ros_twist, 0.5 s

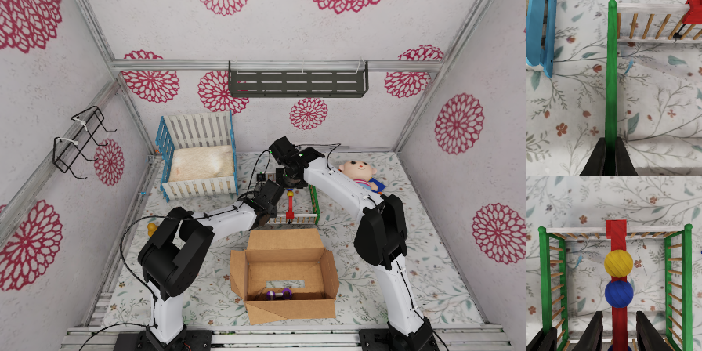R 468 -36 128, 46 -1 -89, 0 -100 2, 33. L 416 66 65, 66 1 -75, 0 -100 0, 9. Camera -57 52 803, 64 1 -77, -1 -100 -1

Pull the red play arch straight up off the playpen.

right_twist: {linear: {x: 0.001, y: 0.000, z: 0.011}, angular: {x: 0.00, y: 0.00, z: -0.01}}
right_gripper: {position: 0.000}
left_twist: {linear: {x: -0.001, y: 0.000, z: 0.000}, angular: {x: 0.00, y: 0.01, z: 0.00}}
left_gripper: {position: 0.000}
